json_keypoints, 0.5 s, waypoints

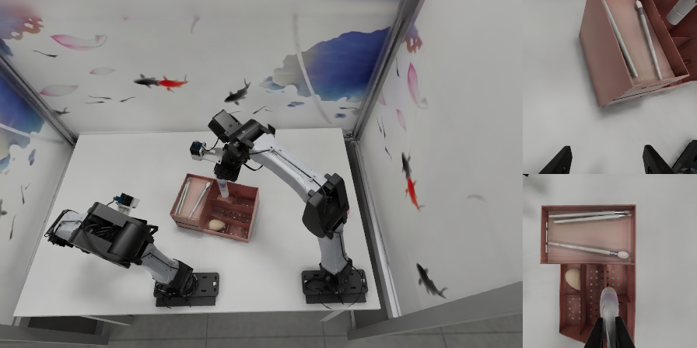R 280 112 219, 7 44 -89, 97 -24 -4, 12. L 161 347 113, 46 -61 -64, -50 -78 38, 60. Camera -191 -20 990, 52 1 -85, -2 -100 -2
{"right": {"points": [271.7, 58.9, 326.4, 264.8, 116.0, 219.9, 295.4, 108.5, 218.6]}, "left": {"points": [105.3, 420.5, 190.3, 140.8, 316.0, 128.4, 180.7, 378.3, 97.9]}}

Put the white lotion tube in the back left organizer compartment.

{"right": {"points": [277.3, 65.2, 312.1, 277.5, 122.6, 205.8, 304.0, 115.6, 205.6]}, "left": {"points": [105.3, 420.4, 190.3, 140.6, 315.8, 128.5, 180.7, 378.1, 97.9]}}
